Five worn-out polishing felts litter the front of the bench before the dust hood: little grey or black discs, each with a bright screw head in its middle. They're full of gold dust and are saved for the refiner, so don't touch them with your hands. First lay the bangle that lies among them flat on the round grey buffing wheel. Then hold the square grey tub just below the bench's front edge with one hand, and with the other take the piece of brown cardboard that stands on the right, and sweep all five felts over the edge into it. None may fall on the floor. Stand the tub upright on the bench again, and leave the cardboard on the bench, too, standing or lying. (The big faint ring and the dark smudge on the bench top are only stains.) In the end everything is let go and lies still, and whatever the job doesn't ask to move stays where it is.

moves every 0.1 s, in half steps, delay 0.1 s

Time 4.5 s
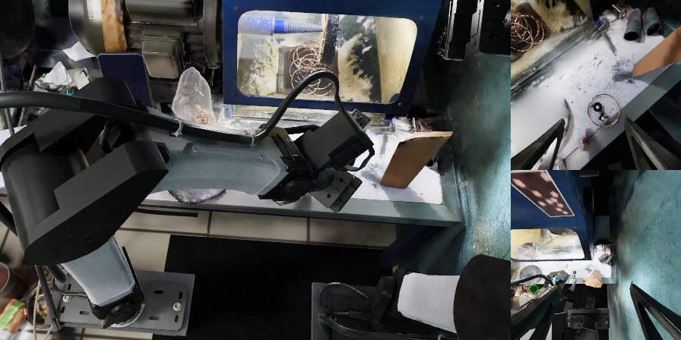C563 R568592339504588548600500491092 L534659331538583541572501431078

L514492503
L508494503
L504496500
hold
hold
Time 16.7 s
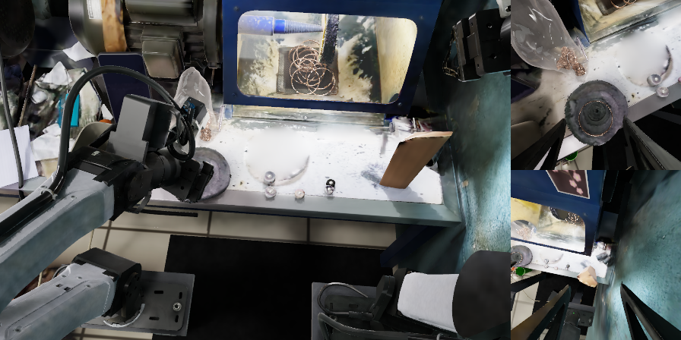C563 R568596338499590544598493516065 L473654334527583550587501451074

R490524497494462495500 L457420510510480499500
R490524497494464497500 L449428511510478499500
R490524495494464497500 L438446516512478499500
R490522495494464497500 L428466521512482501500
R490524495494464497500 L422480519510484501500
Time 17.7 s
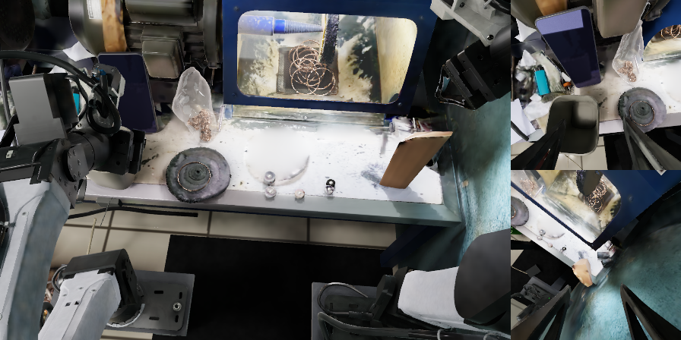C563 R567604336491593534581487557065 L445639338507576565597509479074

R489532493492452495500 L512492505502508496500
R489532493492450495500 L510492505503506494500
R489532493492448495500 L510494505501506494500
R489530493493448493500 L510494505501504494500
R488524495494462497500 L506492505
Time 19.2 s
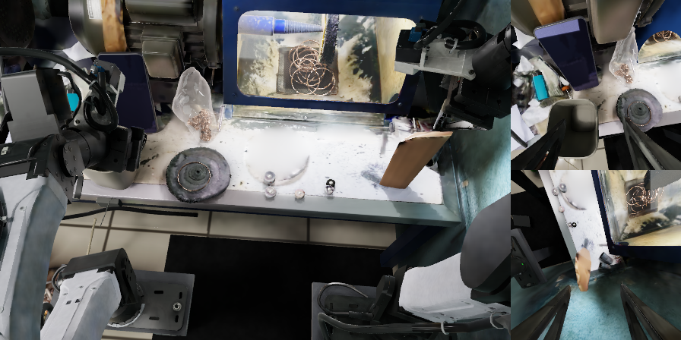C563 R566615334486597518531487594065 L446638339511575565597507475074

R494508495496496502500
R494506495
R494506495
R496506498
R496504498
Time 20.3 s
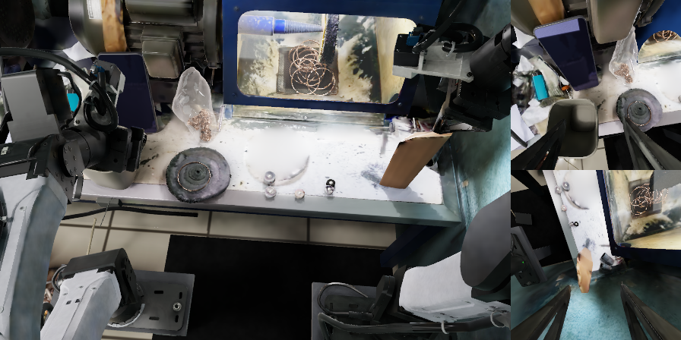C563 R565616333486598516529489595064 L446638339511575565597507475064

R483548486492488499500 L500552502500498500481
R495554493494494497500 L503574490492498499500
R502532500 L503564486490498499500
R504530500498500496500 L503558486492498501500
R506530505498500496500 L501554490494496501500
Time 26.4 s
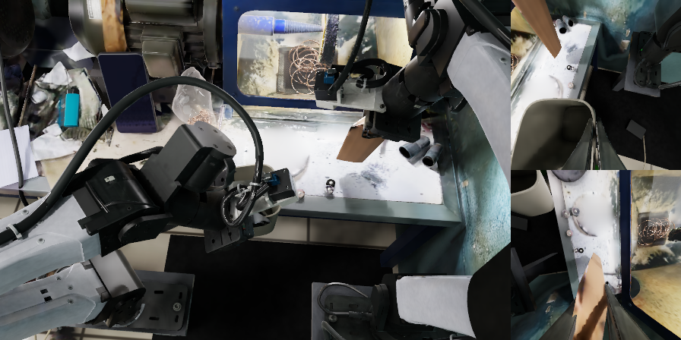C563 R541630334481596521517482597022 L506641301566574511514502401004

R460502502513514489490 L570502461499524494497
R482510500503514488490 L565520470499518494497
R502514498493514487490 L558538477497514494497
R514522501487512489490 L550558479494510497497
R514518501491508489490 L526548482494506501497
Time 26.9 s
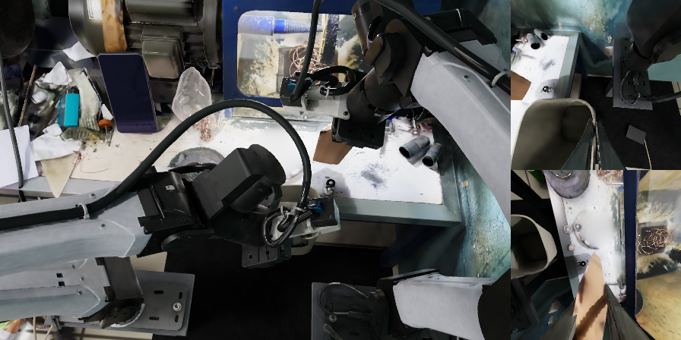C563 R532633333483596521519482597022 L520647295570572500499500400004

R514508505499506490490 L524550484492506499497
R514502505503504490490 L533552489494506495497
R514508505503504490490 L538570484490508497497
R514506505503504490490 L522554480490508501497
R514504503505504490490 L518548480490506501497
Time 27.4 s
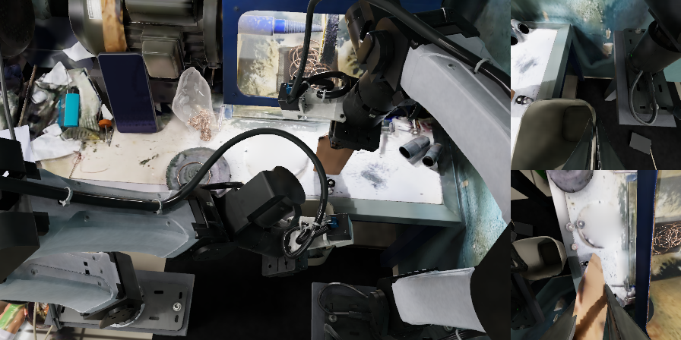C563 R532636333484598515520488597022 L526660294570571496496498400004

R514500503505504490490 L526538482492508495497
R514500503505504490490 L526542484492508497497
R514498505505504490490 L518542484492506501497
R514498505505504490490 L516530483494506499497
R512498503505504492490 L515520485494506497497
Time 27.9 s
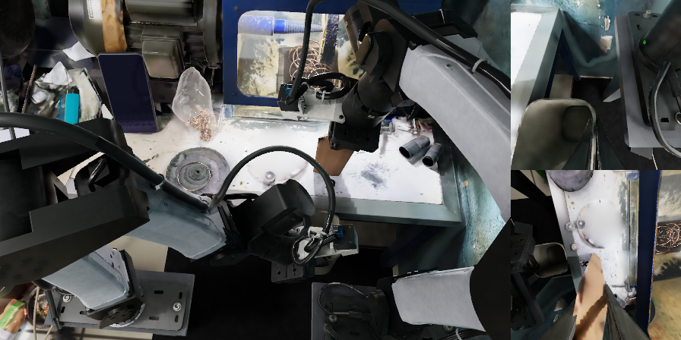C563 R532637333485598515520488597022 L530669293570571493494495400004

R512498503505502492490 L515512491496506498497
R512498503505502494490 L514508497496504498497
R508498501 L518502502496504496497
R504498498 L523498508497504494497
L527496511499504494497
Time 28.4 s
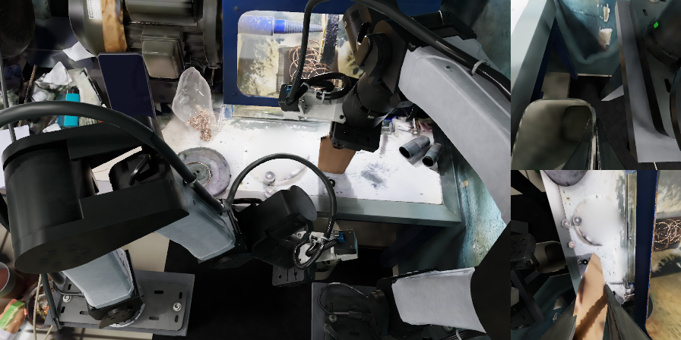C563 R533637334488598517521486597022 L530674292569572490493493400004

L529490513499504492497
L531482513501504490497
L529480511503504488497
R498498500 L527480509503504490497
L525482508503504490497
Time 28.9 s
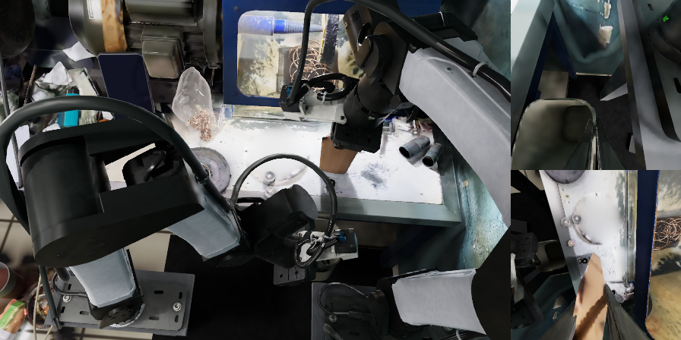C563 R534637334489598517521485597022 L531675292569572489493491401004

R496498500 L523484508503504492497
R496498500 L520486506503504494497
L512492503
L508496505
L504498504
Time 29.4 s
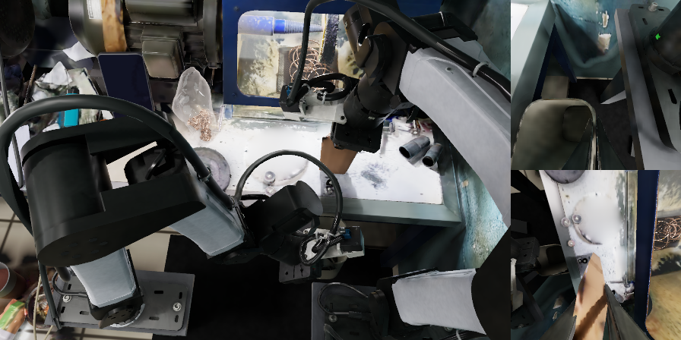C563 R534637334489598517521485597022 L534674293571570488491492401004

L502498504
L501498506
L501498506
L502498504
L502498504
L501498506
L502498504
L502498504
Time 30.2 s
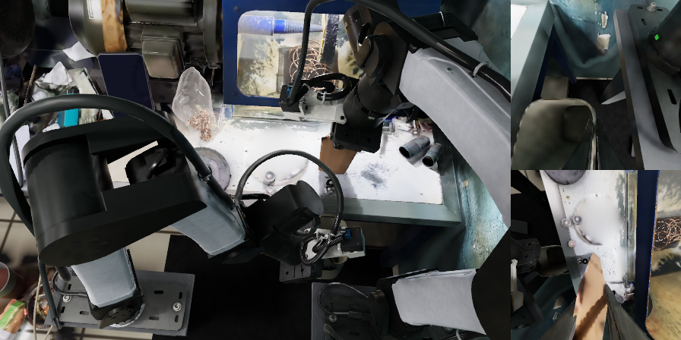C563 R534637334488598517521485597022 L534674293571570487490492401004

L502498504
L502498504
R497498492496500500490
R494498483492500501490
R491498471486500503490
R487496465483500504490
R484496460481500506490
R484496462481502506490
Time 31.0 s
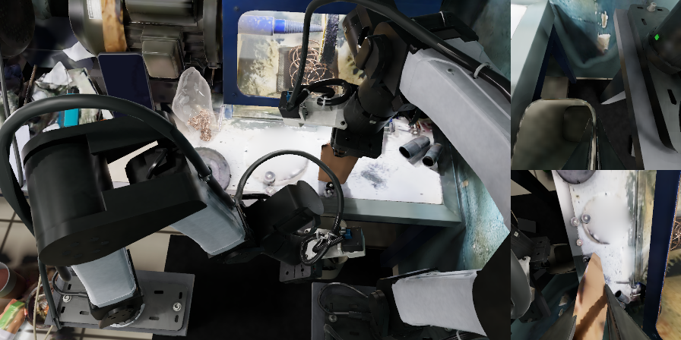C563 R533637329487599511520492598022 L534674293570570487490492401004

R486496475485502505490
R486496479489502505490
R488496481489504505490
R490496481490504503490
R490496483490504503490
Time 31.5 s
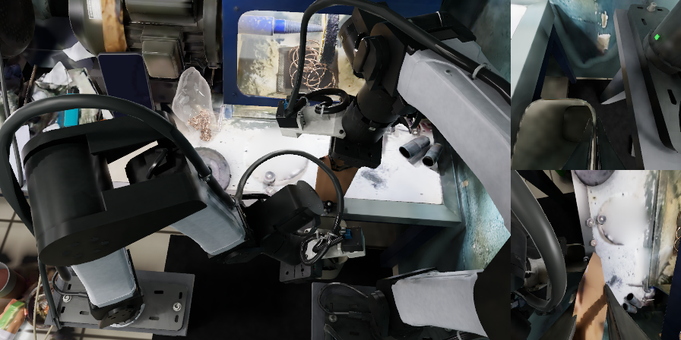C563 R532637323485599502520501598022 L534674293570570487490492401004

R490496483492502503490
R491496485492502503490
R492498483492502503490
R493498487494502501490
R495498491
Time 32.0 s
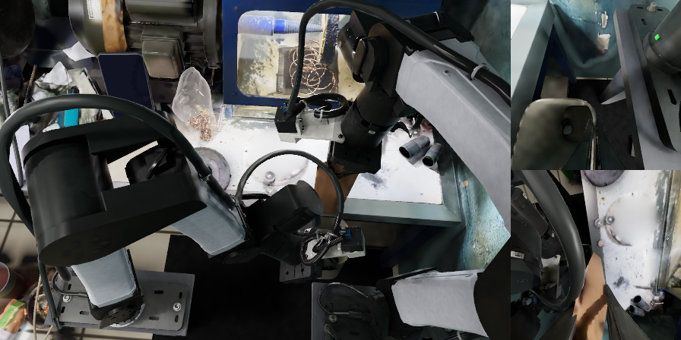C563 R531637320483599497520507598022 L534674293570570487490492401004

R497498494
R496498496
R496498496
hold
hold
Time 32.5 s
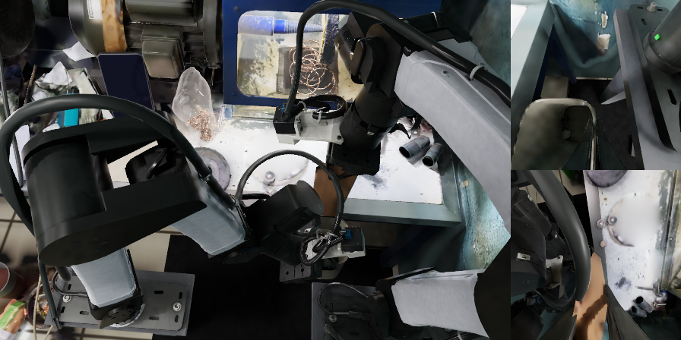C563 R530637319483598495520508598022 L534674293570570487490492401004

hold
hold
hold
R500480500510500503490
R500460498522500506490
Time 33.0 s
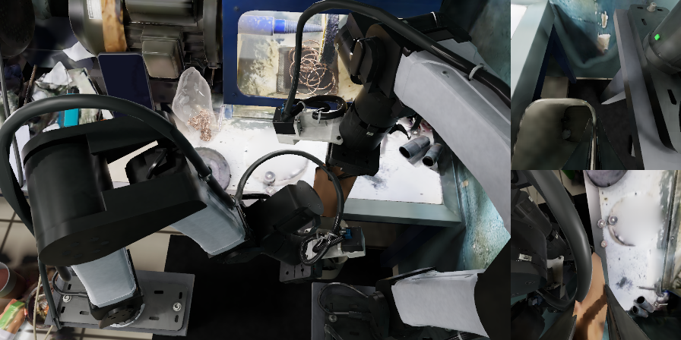C563 R530637319483598495521508597022 L534674293570570487490492401004

R498440498535500509490 L472500499
R496432498541500510490 L446500497
R478458522536502503490 L426502501
R459486548530504497490 L413514506
R460506558523506492490 L419522506499498506497
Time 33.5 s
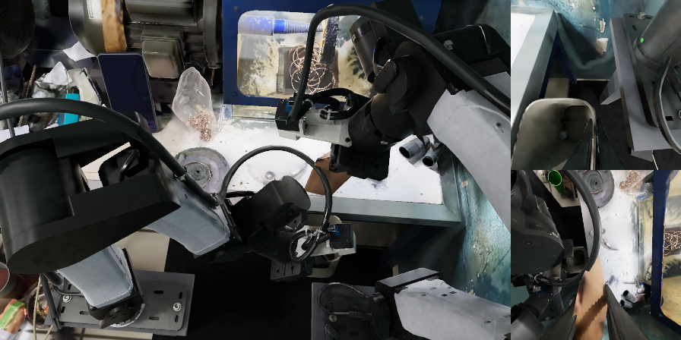C563 R527626319477595518519486597022 L530670293573567486489492401004

R473524552513510485490 L437526506501498510497
R482530544506512482490 L453530506501496510497
R486534541502512482490 L463530505503494512497
R497526532503510486490 L465530505503492512497
R504522524499508488490 L467530505503492512497
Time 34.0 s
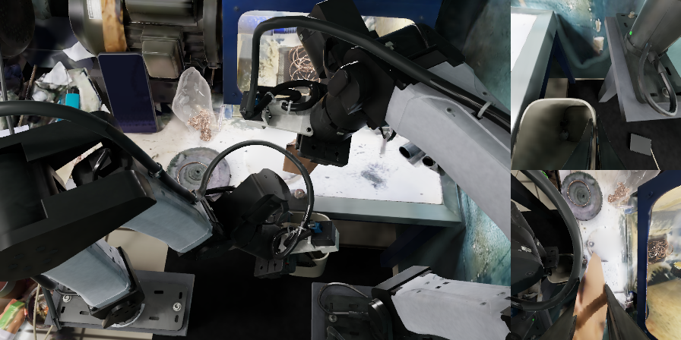C563 R518629326481595525519479596022 L525669293574565484486491401004

R507524515493506487490 L467530505503492512497
R505528513489504487490 L471526505501492510497
R505524511489504489490 L482518504499494508497
R505512513495504491490 L490510503500496504497
R505512513499502494490 L494508501
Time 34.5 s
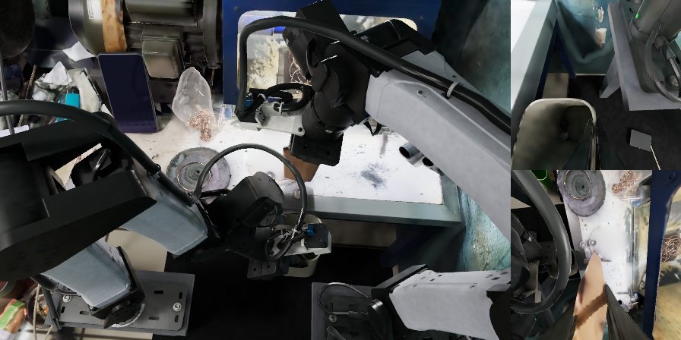C563 R518634327485597518520485597022 L522672294572568486488492401004

R505514513501502494490 L494508501
R505520511501502494490 L496506502
R505520511501502494490 L498506502
R507520509499502494490 L498506502
R509520507499502492490 L498504502
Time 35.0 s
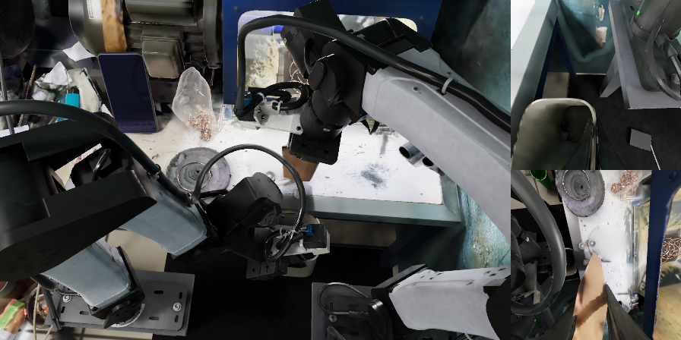C563 R518634328485597518521485597022 L521673294572568486489492401004

R507520507499502494490 L498504502
R510518505499502494490 L498504502
R510518505499502494490 L498504502
R510518503499502494490 L498504502
R508514503499502494490
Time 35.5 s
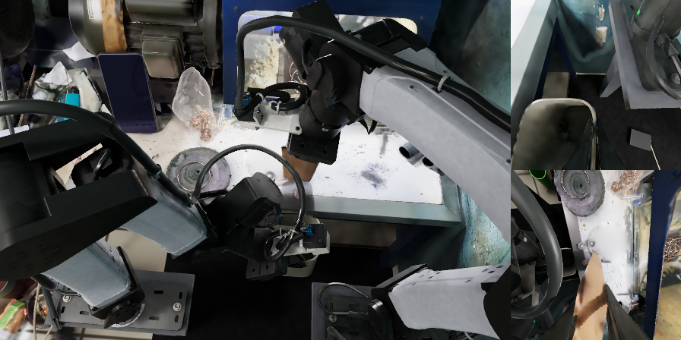C563 R518636328486597518521485597022 L521673294572568486489492401004

R506508501
R504502500
hold
hold
hold
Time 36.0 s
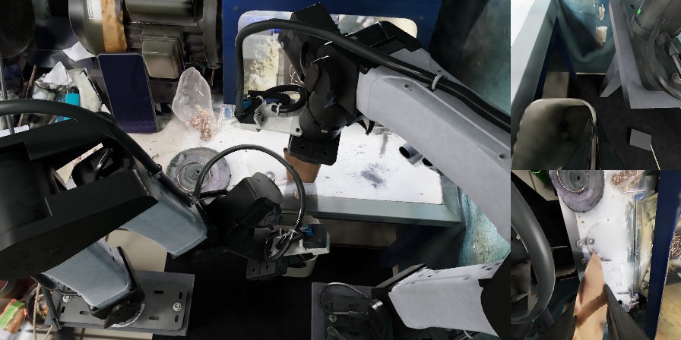C563 R519637329489598518521485597022 L521673294572568486489492401004

hold
R497500492496500502490
R494500481492498501490
R491500469488498503490
R488498463483498504490
R487496469487498507490
R483496464485498509490
R482496462483498510490
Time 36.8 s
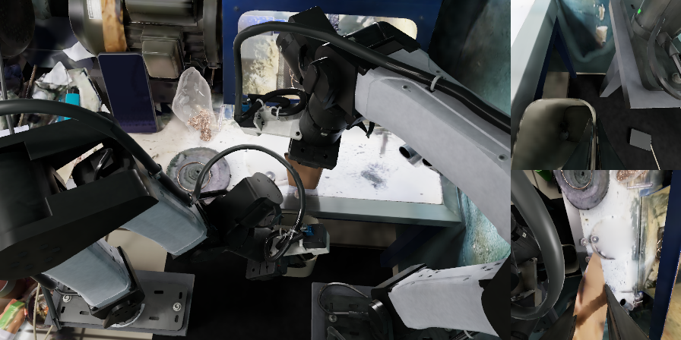C563 R519637326490598514522488597022 L521673294572568486489492401004

R480496460483498510490
R480496460483496510490
R480496460483496510490
R480496462483496510490
R480496462483496510490
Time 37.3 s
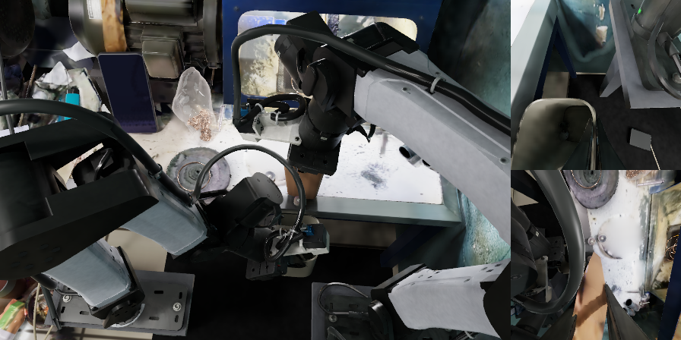C563 R518637322490599509522493597022 L521673294572568486489492401004

R479496468485498511490
R482496474489498511490
R484496482491498509490
R487496485493498507490
R489496487493498505490
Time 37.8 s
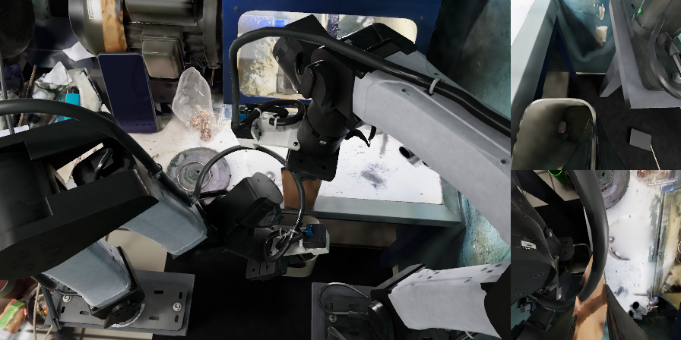C563 R517637319487599504522499597022 L521673294572568486489492401004

R489496487493498505490
R491496493495498506490
R492496497
R496496500
hold
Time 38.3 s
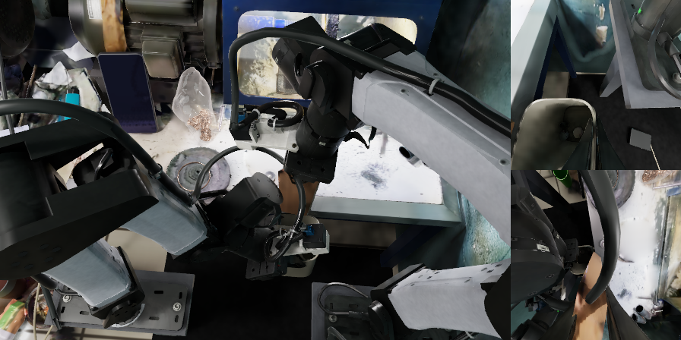C563 R516637318485599501522502598022 L521673294572568486489492401004

hold
R500498504
R500498504
R500498504
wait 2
R500498504
R500498502
R502474500512500505490
R504452496523500510490
R497432512535500515490 L480502498
R492426523541500514490 L462502496
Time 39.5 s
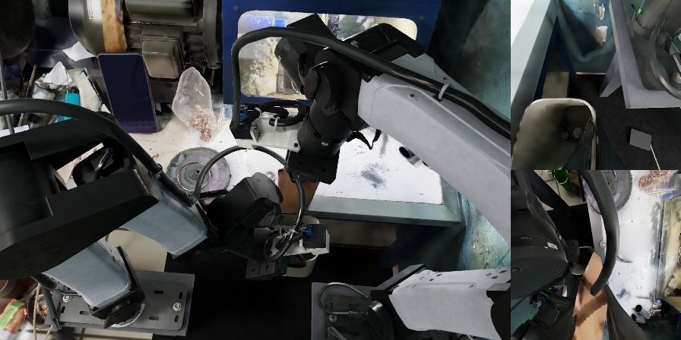C563 R516633317482598506522498598022 L520673294571569487490491401004

R479456548532500505490 L454498496
R471482570526502497490 L462488496502504496497
R472500580519504490490 L470484495503506494497
R474514578513506487490 L474484498503508492497
R477512572511508487490 L476484498501510492497
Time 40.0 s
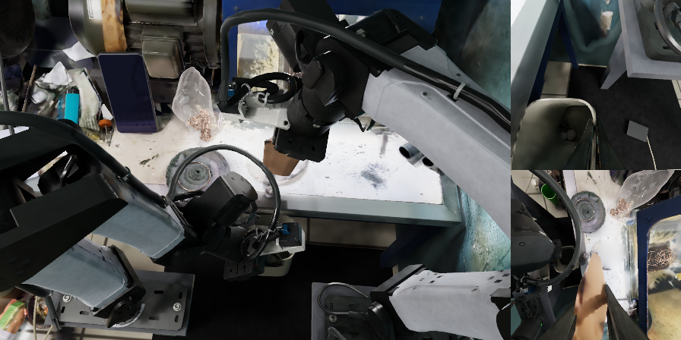C563 R510628328478595521520483597022 L510675295569572490495491401004

R480510562511508489490 L482484500501510490497
R485506547511508491490 L492482499503510490497
R493512527503506490490 L504480498505510490497
R498518516497506490490 L510480499505508490497
R499522508493504491490 L514480497503508488497
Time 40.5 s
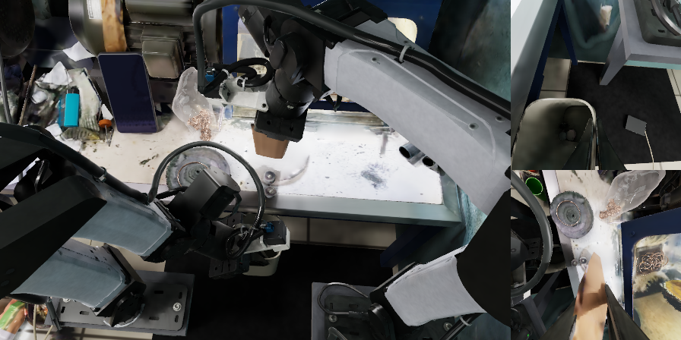C563 R506631336483596523520480596022 L505675295569572488494490401004

R502520502493504491490 L514480497503508488497
R502514502495504493490 L514480497503506490497
R500512504498504496490 L516480498503506490497
R500514504 L516480498503506490497
R502516504500504496490 L516482498501506490497
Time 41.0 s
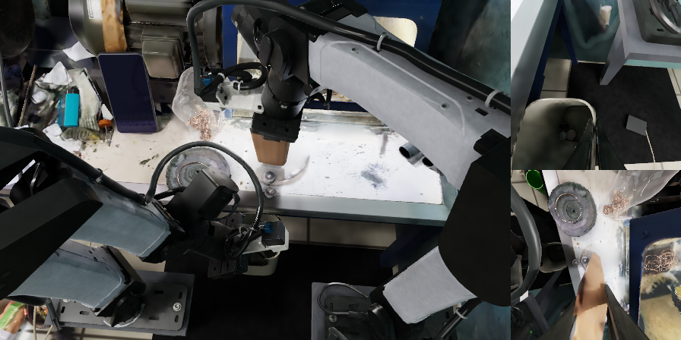C563 R506635336487598518519485597022 L505675295569572489494490401004

R502518502 L516484498501506490497
R502516502 L514486499501506492497
R502514500 L512488499501506494497
R504514500 L510490499501504494497
R504514500 L508492499
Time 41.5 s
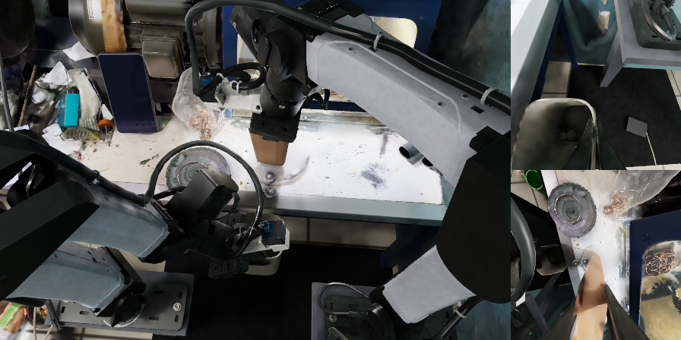C563 R505635337487598518520485597022 L505674295570570488493491401004

R504514500 L506494501
R506514501 L506496501
R506514497 L506496501
R506512497 L504496500
R504506498 L504498502
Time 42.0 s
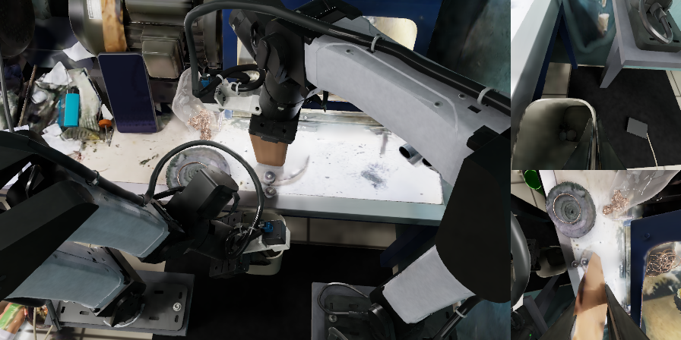C563 R505636337488598518521485597022 L506674295571569488492491401004

R504504500 L504498502
L504498502
L504498502
L504498502
hold
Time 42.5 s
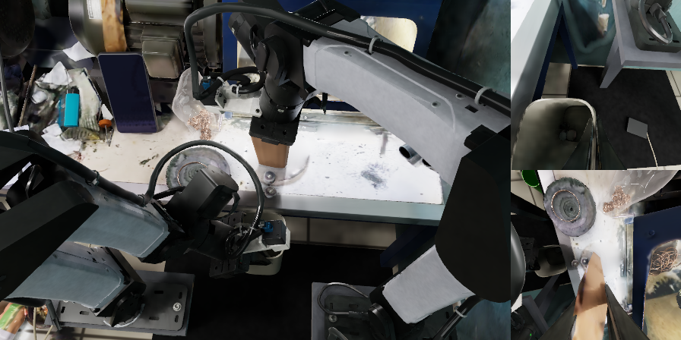C563 R505637337489598518521485597022 L506673295571569488492491401004

hold
hold
hold
hold
hold
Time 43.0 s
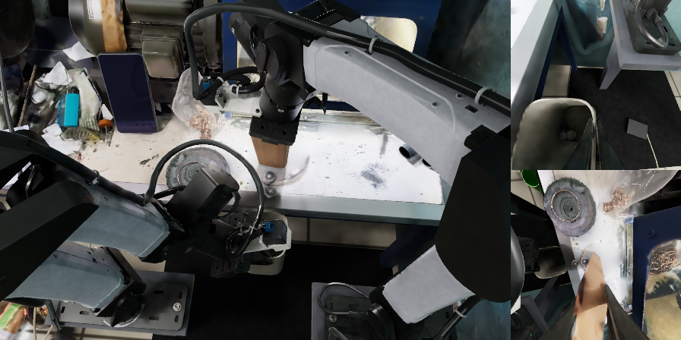C563 R505637337489598518521485597022 L507673295572568487491491401004

R499500490494500501490
R498498480492500503490
R495498467486500503490
R490498457479500506490
R485496446475500508490
R480496440473498509490
R477496448477498512490
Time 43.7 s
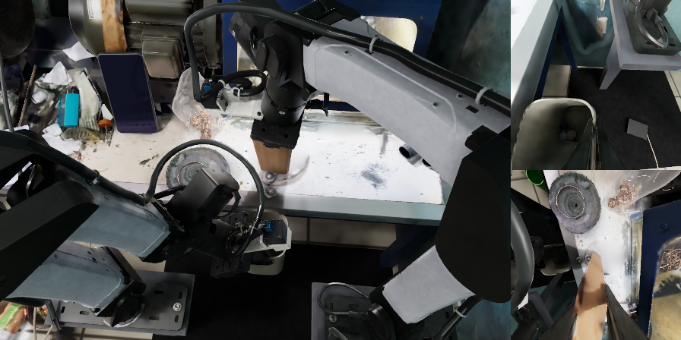C563 R506637333490599513522489597022 L507673295572568487491491401004

R477498450477498512490
R477498452479498512490
R478498454479498512490
R480498456481498510490
R484498460481500508490
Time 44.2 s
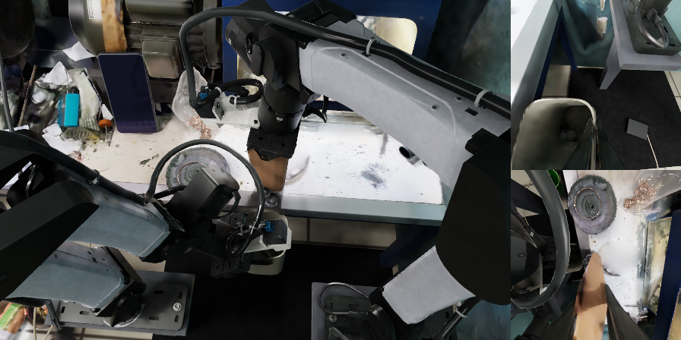C563 R504637328487599504521498598022 L507673295572568487491491401004

R484498460483500508490
R486496462483500508490
R487498467485500509490
R487498469485500509490
R487498469485500509490
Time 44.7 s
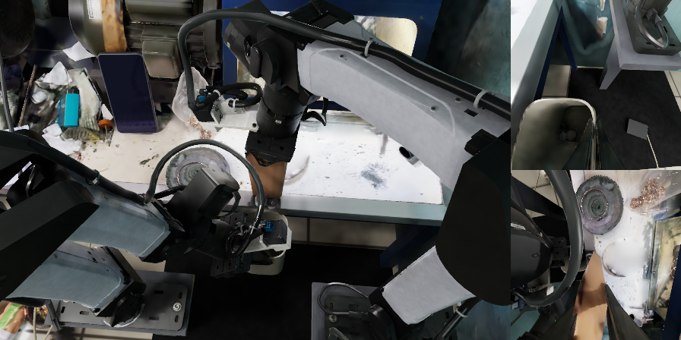C563 R504637325487599501522502598022 L507673295572568487491491401004

R487498469485498507490
R487498469485498507490
R489498471487498507490
R490498481491500507490
R493498489495500506490
R495498491
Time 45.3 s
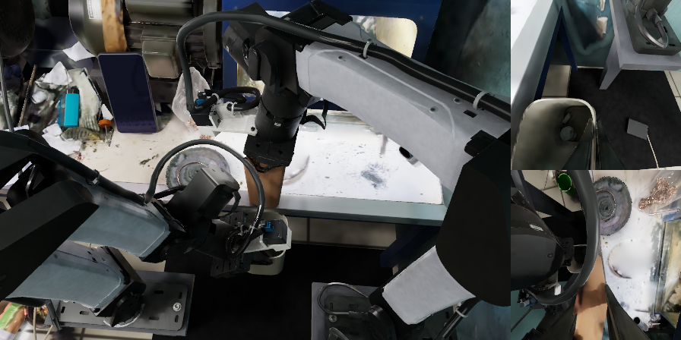C563 R503637322485599496521507597022 L507673295572568487491491401004

R497498494
R498498496
hold
hold
hold
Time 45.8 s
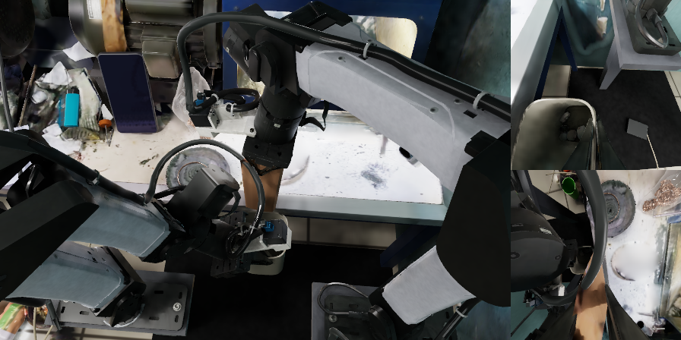C563 R502637321482598494521510597022 L507673295572568487491491401004

R504498502
R504498502
R504498502
R504498502
R504498504
R504498504
R506470503512500505490
R506442501521500512490
R533438507525500512490
R561450514524502506490
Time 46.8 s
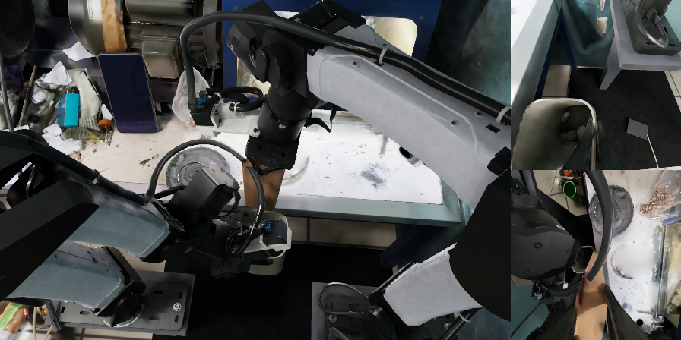C563 R503632320479598499521506598022 L507673295572568487491491401004

R573474519518502500490
R578492524515500495490
R584498526513496493490
R592502527511496491490
R594502527511494491490 L494480495502500504497
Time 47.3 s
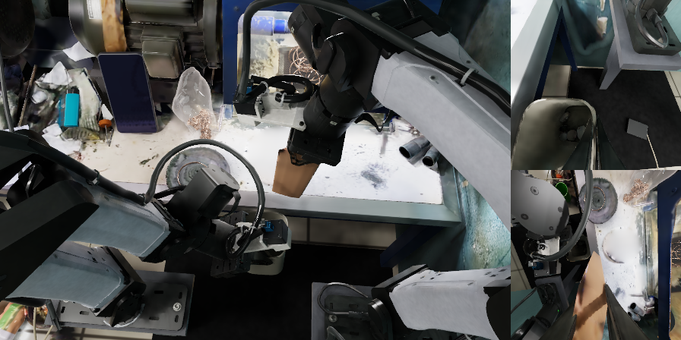C563 R517628322477597507525499597022 L507673295572568487491491401004

R592502525511494489490 L491458489
R592500523511492489490 L489440485508500501497
R590500523511492489490 L487434489508498503497
R592502523511492489490 L485434489503498506497
R592502521511492489490 L482438482499500510497
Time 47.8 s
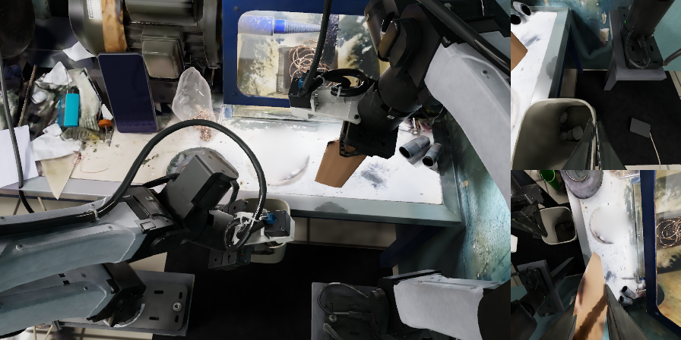C563 R535628325481597511527494596022 L507660297572569494492499400004

R567502514509492489490 L484466478495502508497
R567500514509490489490 L485466485495502508497
R577502517509492489490 L481464486493502513497
R592502521509496489490 L485448492495504512497
R567502518507494491490 L489468493495502506497
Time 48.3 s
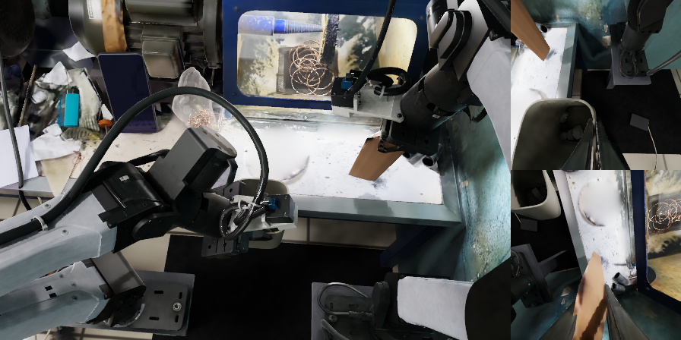C563 R550629327484598515526489596022 L506644298569572498492504400004

R546512521501492492490 L491500515493502505497
R534522521494492495490 L488526537491500509497
R538528524490496495490 L491530553489502511497
R532518523496498496490 L494530524487508507497
R526516523496498496490 L498526522488510501497
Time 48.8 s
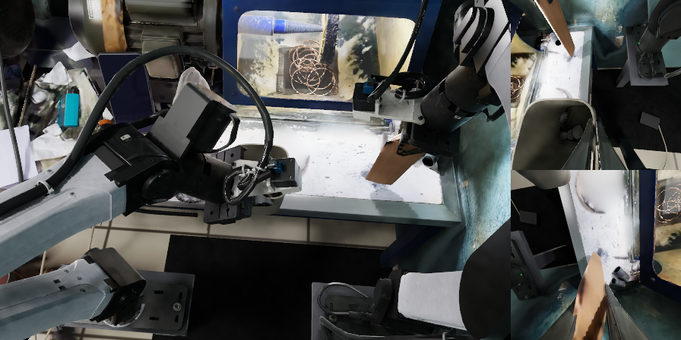C563 R556633328484598510524494597022 L506640310566575505495511401004

R522518522494498497490 L501522526488510499497
R520524522492500497490 L503524534488508499497
R520520522494500497490 L502526520486508499497
R518508522 L502534504484508496497
R518502520 L503540492482508496497
